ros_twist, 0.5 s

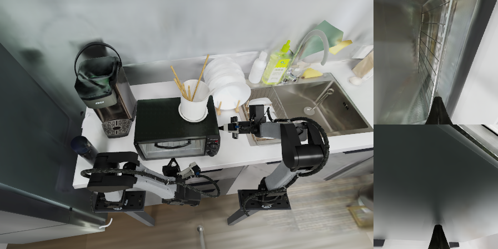R 297 -130 120, 15 95 -28, 87 1 49, 0. L 151 79 95, 95 5 -32, -30 -19 -93, 0. Camera -181 11 899, 54 1 -84, -1 -100 -1

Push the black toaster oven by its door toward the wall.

right_twist: {linear: {x: -0.123, y: -0.051, z: 0.013}, angular: {x: -0.48, y: 0.29, z: -0.05}}
right_gripper: {position: 0.000}
left_twist: {linear: {x: -0.002, y: 0.031, z: -0.010}, angular: {x: -0.36, y: -0.01, z: 0.11}}
left_gripper: {position: 0.000}
